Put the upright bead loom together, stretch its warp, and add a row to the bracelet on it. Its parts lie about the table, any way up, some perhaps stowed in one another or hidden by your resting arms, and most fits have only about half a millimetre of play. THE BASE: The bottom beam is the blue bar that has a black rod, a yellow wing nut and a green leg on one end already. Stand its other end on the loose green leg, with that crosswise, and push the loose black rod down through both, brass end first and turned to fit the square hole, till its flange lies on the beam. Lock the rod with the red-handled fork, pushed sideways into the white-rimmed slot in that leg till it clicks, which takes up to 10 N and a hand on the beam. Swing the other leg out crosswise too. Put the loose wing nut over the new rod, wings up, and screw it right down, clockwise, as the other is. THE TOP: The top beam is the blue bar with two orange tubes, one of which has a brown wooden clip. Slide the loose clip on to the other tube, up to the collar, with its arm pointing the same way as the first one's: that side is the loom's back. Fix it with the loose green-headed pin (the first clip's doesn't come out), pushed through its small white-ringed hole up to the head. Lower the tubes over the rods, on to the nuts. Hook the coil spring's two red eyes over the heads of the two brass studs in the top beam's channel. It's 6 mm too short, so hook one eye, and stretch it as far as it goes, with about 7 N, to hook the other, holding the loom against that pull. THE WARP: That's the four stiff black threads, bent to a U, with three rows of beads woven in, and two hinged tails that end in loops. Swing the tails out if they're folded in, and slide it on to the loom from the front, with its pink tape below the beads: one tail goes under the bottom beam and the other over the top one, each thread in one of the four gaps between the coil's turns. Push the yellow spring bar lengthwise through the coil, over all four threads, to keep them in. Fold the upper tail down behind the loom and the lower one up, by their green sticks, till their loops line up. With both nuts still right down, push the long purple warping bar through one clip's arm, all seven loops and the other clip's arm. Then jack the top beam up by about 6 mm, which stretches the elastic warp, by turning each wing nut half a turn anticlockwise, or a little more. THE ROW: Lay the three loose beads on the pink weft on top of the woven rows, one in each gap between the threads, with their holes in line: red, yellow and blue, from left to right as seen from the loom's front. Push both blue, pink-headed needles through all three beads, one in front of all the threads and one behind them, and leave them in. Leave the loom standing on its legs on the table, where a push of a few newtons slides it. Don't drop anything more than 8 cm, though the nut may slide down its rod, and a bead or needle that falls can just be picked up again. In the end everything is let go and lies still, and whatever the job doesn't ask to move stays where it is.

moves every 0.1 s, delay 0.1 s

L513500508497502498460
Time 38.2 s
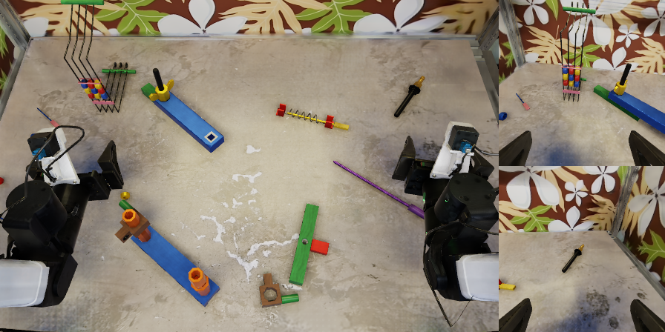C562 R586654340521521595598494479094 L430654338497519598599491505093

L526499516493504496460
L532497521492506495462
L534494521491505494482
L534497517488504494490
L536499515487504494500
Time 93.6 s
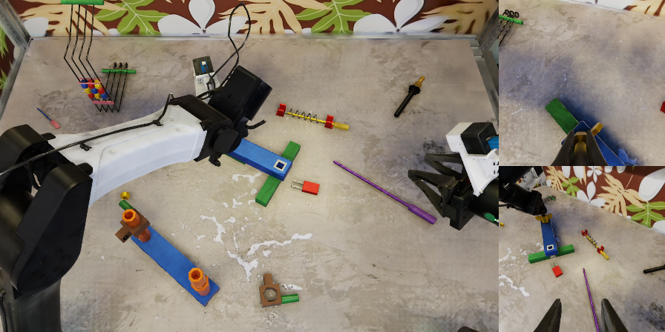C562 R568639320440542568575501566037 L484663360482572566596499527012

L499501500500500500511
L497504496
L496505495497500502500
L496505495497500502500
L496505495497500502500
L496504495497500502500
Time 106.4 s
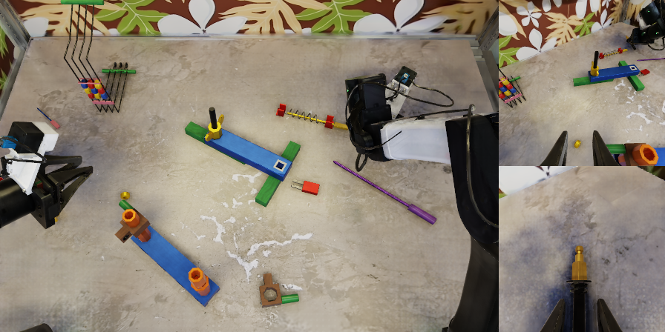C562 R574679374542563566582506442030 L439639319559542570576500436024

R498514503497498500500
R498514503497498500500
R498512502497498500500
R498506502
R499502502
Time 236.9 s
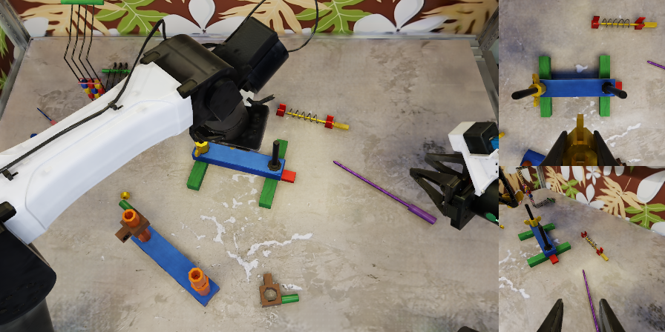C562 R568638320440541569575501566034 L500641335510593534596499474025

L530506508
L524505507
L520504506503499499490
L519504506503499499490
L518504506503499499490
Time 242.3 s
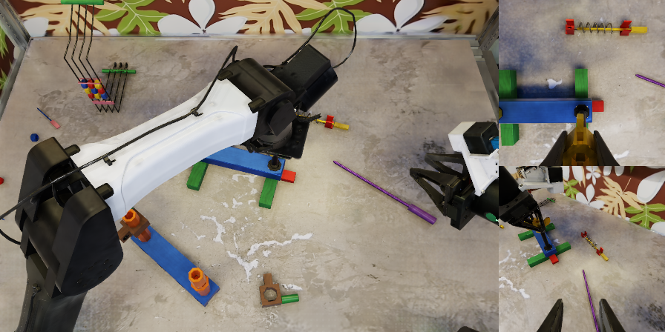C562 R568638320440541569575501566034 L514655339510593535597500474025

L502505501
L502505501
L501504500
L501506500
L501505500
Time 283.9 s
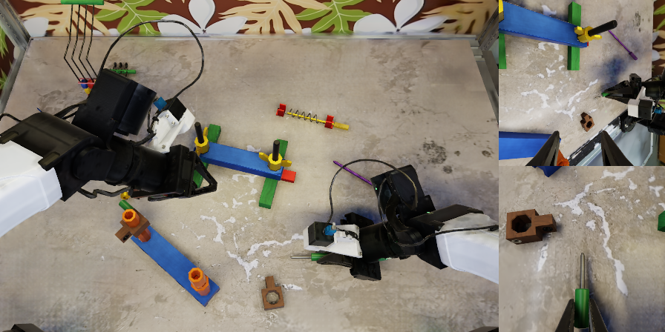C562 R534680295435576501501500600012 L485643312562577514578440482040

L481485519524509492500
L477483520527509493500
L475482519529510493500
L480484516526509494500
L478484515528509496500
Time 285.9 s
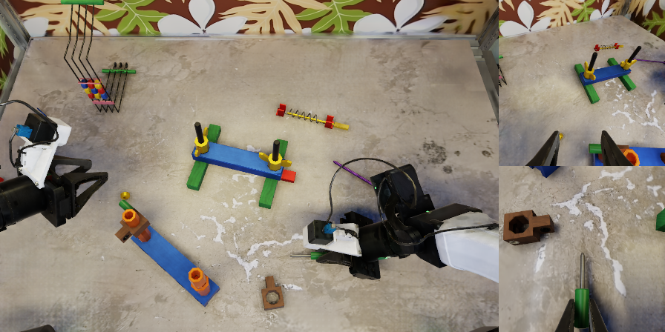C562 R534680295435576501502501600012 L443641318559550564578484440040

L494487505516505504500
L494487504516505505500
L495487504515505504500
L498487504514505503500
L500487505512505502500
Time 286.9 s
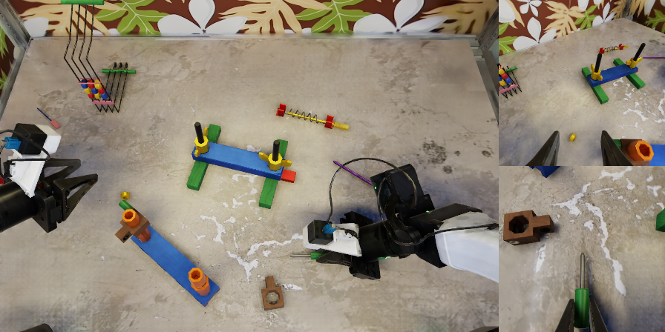C562 R534680295435576501502501600012 L439640318558545568578496437040

L501492504506503501500
L500496502503501500500
L500498501
hold
hold
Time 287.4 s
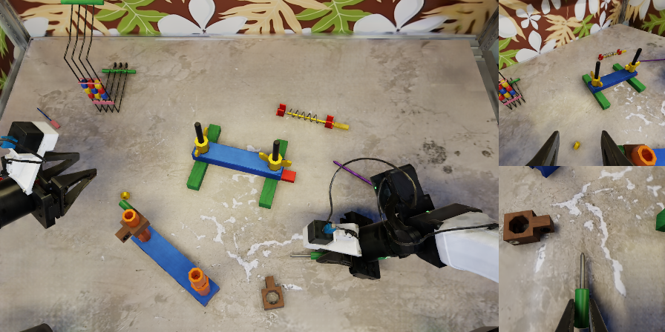C562 R534680295435576501502501600012 L440638319559541570576501435040

hold
R500503499
R500506499
R500506499
R500508499
R500509499501499499490
R501509498
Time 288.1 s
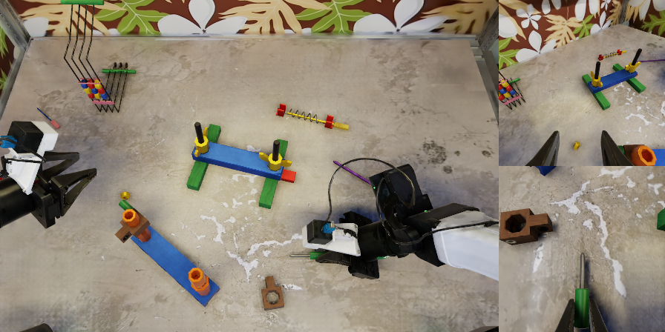C562 R534681296435576500502501600012 L440638319559541570576500435040

R502508497
R502505497
R502505497
R502505496
R502505496
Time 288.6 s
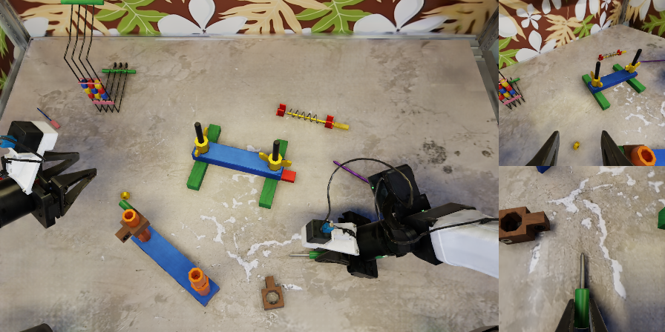C562 R534682296435576500502501600012 L440638319559541570576500435040

R502505496
R501503498
hold
hold
hold
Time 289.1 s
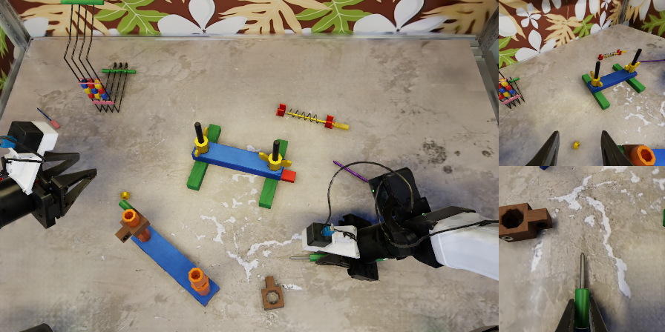C562 R534683295435576500501501600012 L440638319559541570576499435040

R501501499500500499529
R501501499499500500529
R501501499499500500523
R501501498
R501501498
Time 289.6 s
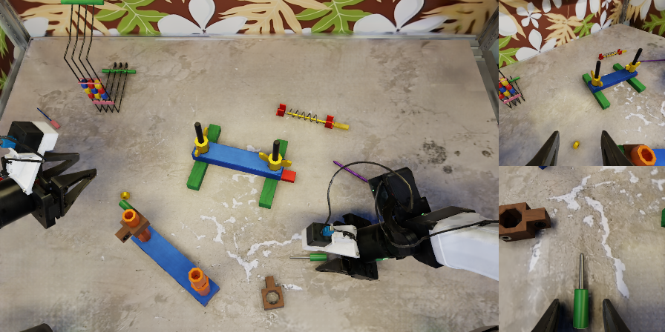C562 R534683296435576501501500600040 L440638319559541570577499436040

R501501498
R501501498
R501501498
R501501498
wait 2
R504497500
R507493500
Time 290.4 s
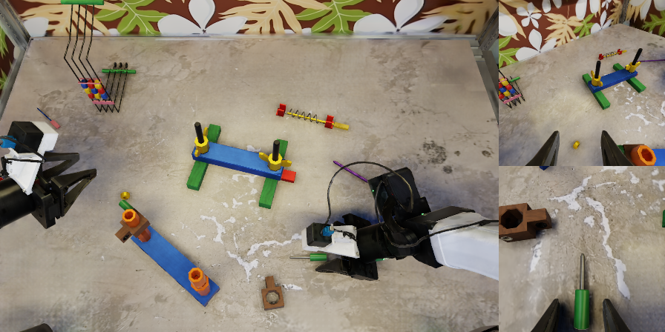C562 R534683295435576500501500600040 L440638319559541570577500436040

R510489499
R511485500
R510482502
R508479506503500501500
R506477508504499501500
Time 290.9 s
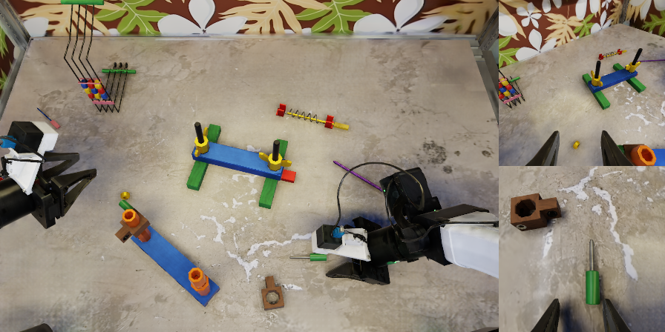C562 R539681293436577498502505600040 L440638319559541570577500436040

R505476508504499502500
R502474507504499502500
R500473506504499502500
R498470506504499503500
R498470506504499503500
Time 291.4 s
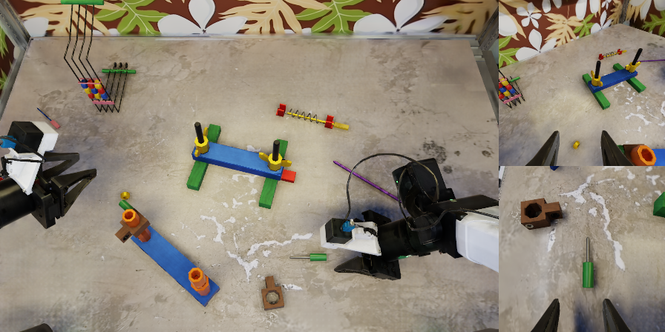C562 R541675294437577498501503600040 L440638319559541570577500436040

R495470506503500503500
R492471505503500503500
R481477508504499504500
R471483509505499505500
R460488510505499507500
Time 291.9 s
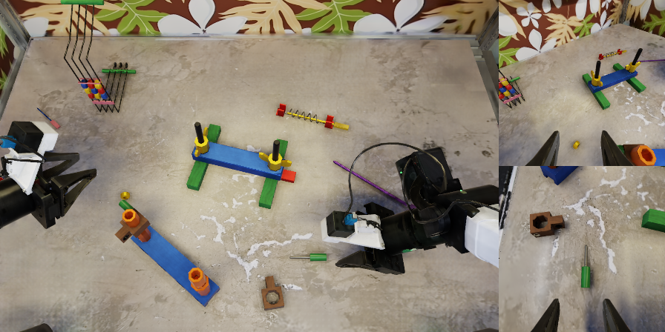C562 R539669294436577498499502600040 L440638319559541570577500436040

R454490515507501509500
R458491516506503509500
R456490513506503510500
R454489509505503511500
R451488506505503511500
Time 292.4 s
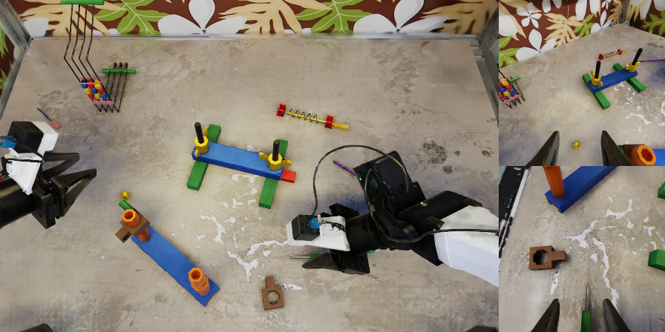C562 R525669293432573496494500600040 L440638319559541570577500436040

R451486503504503512500
R451483501504503514500
R451481499503503515500
R452479495502502516500
R454477494502502516500
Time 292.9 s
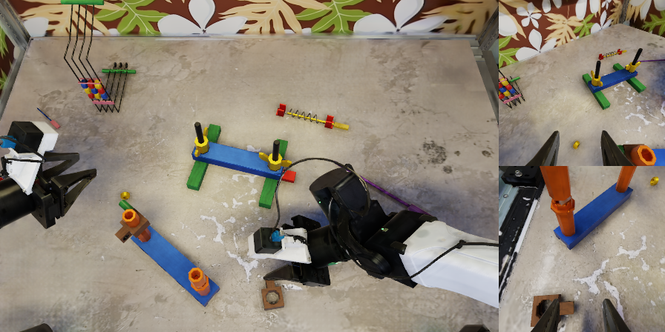C562 R508669288425566493491500600040 L440638319559541570577500436040

R459476494501502515500
R465477496501502514500
R470481499502503512500
R473485500502503511500
R476487500502502510500
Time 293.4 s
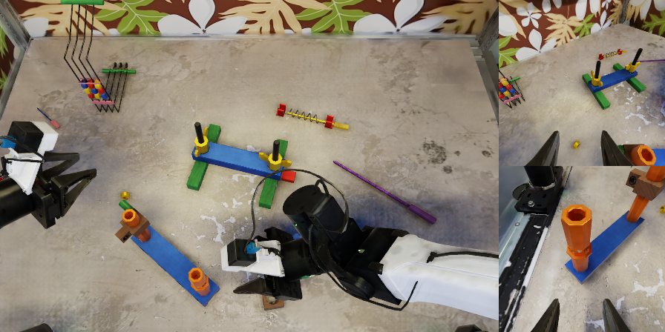C562 R497667282419558490489502599040 L440638319559541570577500436040

R479487502502502509500
R481485503503502509500
R482485503503502509500
R482486502503502509500
R482487501503501508500
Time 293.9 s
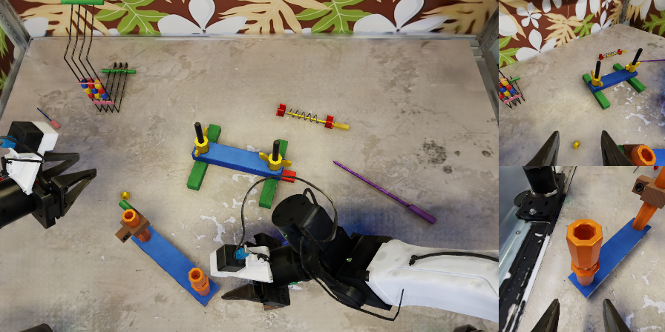C562 R493667280418556489489504599040 L440638319559541570577500436040

R484486502503501508500
R486485503503502508500
R488484505504502508500
R489484505503502507500
R491485505503501506500
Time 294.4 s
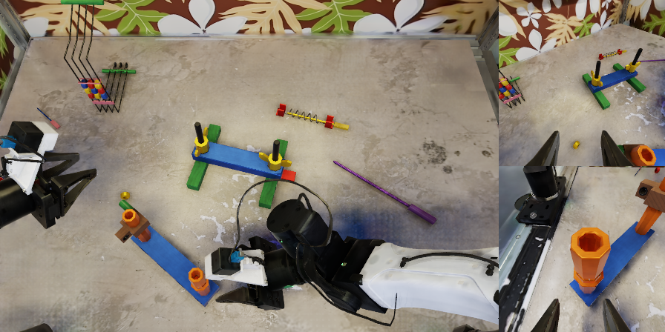C562 R491668279417554489489504599040 L440638319559541570577500436040

R491486505503501506500
R492486504503501506500
R493488504503501505500
R495491503502501503500
R497494502
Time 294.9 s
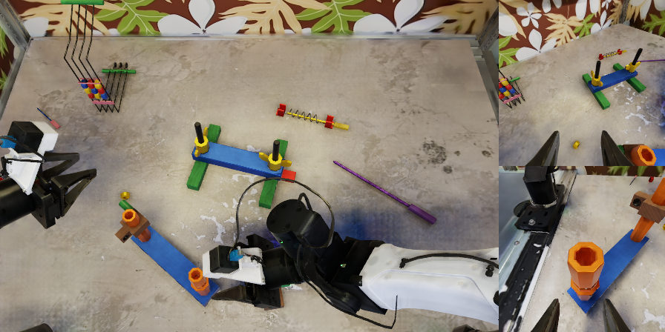C562 R489666280415551491490502599040 L440638319559541570577500436040

R498495502
R498496501
R499496501
R499496501
R499496501
R499497501
hold
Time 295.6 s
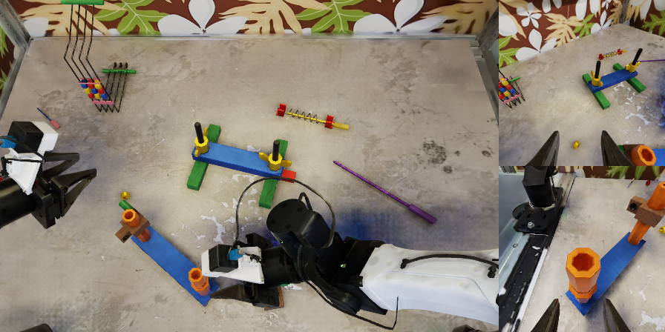C562 R488665280414550492491501600040 L440638319559541570577500436040

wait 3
R498503499
R497505499
R495506499
R494509500
R494512500
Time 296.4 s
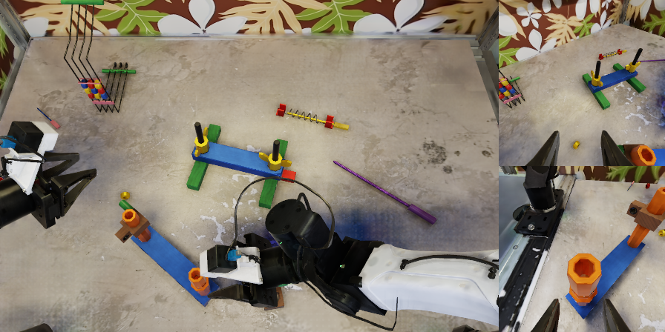C562 R487664280414549492490500600040 L440638319559541570577500436040

R494513500
R494512500
R493511500
R494511500
R494511500
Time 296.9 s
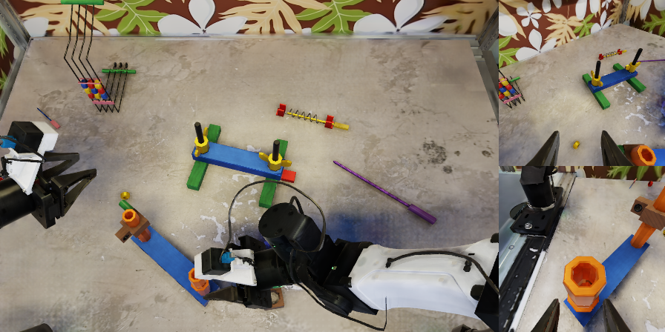C562 R485667280414550491490500599040 L440638319559541570577500436040

R494512500
R494512500
R494512500
R494512500
R494512500
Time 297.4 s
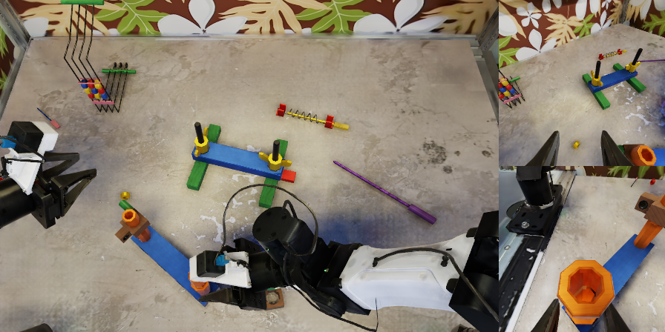C562 R483669280414550491490500600040 L440638319559541570577500436040

R494512500
R494513500
R494512500
R496510500
R498508500
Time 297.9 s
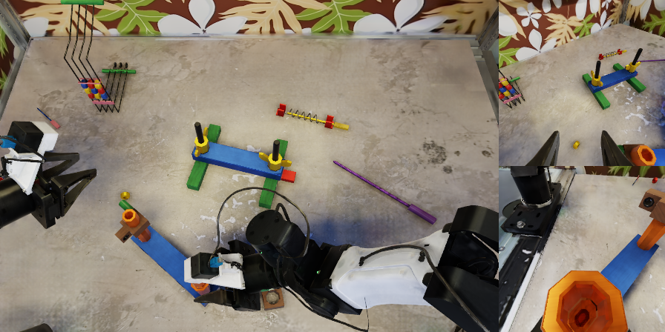C562 R481671280414550491490500600040 L440638319559541570577500436040

R499507500
R499508500
R500507499
R500505499
hold
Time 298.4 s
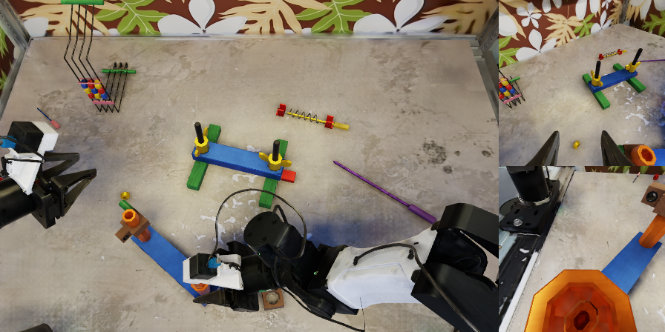C562 R481673280414550492491501600040 L440638319559541570577500436040

hold
R501501500500499500460
R501501500500499500460
R501500499500499500479
R501500499500499500479
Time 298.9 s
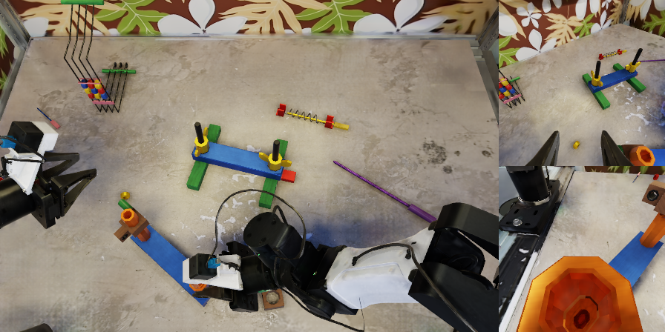C562 R481673280414550492491500600022 L440638319559541570577500436040

R501500499500499500478
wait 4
R505488502
R509475505
R518466508500499499490
R524459513
R518462512503499502490
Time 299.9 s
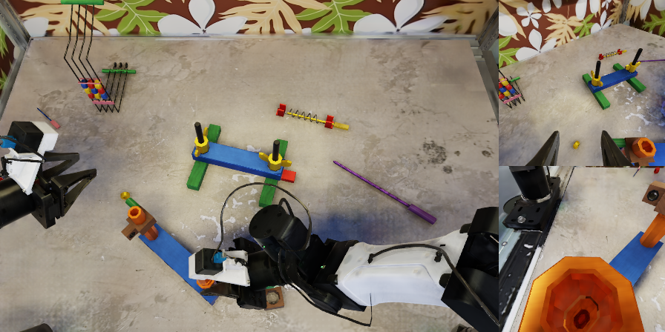C562 R486671281416554491492504600022 L440638319559541570577500436040

R519461511505497505490
R521460510506495506490
R523458509506494508490
R526456510508495508490
R528457507509494508490
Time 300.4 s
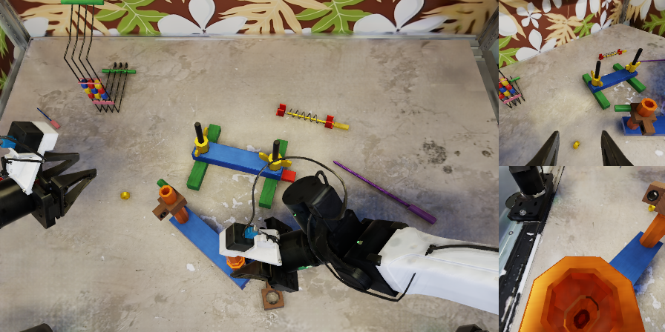C562 R498664287419558493496506600022 L440638319559541570577500436040

R523462502508493508490
R520466501511492506490
R518470499514492504490
R512473499519491501490
R506474502523491500490
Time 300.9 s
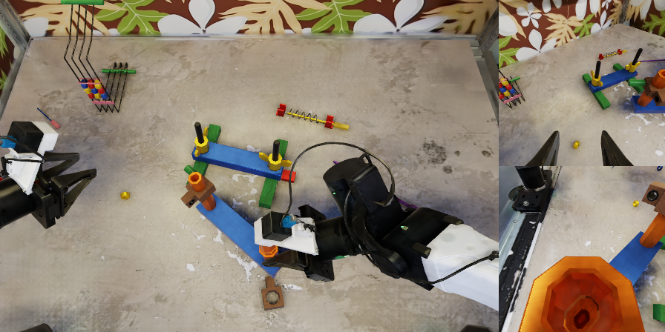C562 R510658289420560495495501600022 L440638319559541570577500436040

R501477507527492497490
R499480512530493495490
R498480513532493494490
R499479516533494494490
R500477518533495494490
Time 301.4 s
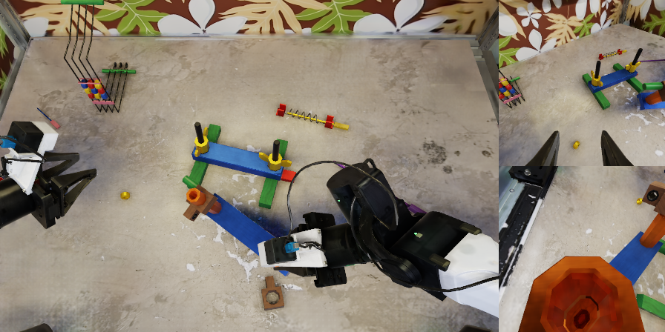C562 R514659288428569502485481597022 L440638319559541570577500436040

R500475520533495493490
R500473520533495493490
R501471521533495493490
R502469522533495493490
R503468522533495493490
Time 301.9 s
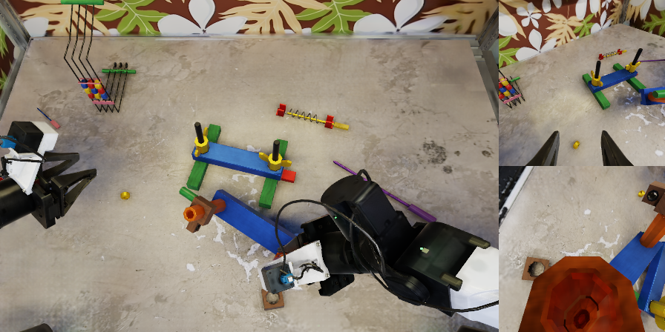C562 R518659290440578518471458586022 L440638319559541570577500436040

R503466523533495492490
R504464522533496492490
R505462523532496492490 L510494502501508503500
R506460523532497492490 L521487504503515506500
R506459523532497492490 L531482505504521508500
